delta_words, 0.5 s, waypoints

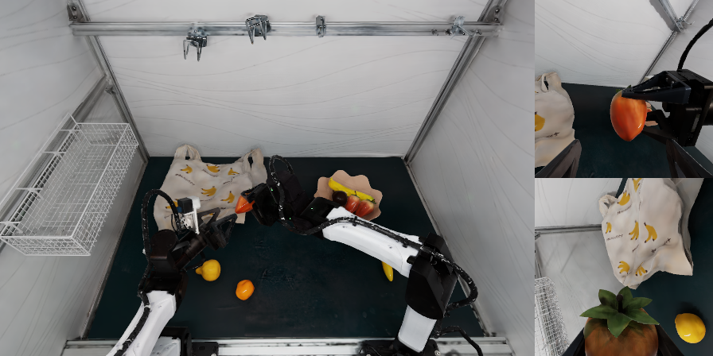R -48 659 477, -67 52 53, 40 86 -33, 52. L -113 653 424, 65 -1 76, 67 -47 -57, 78. Camera 902, 0 76 65, 100 -1 0

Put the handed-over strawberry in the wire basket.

R left 5 up 7 away 8 tipaway 2 tipleft 2 close 7 L close 1
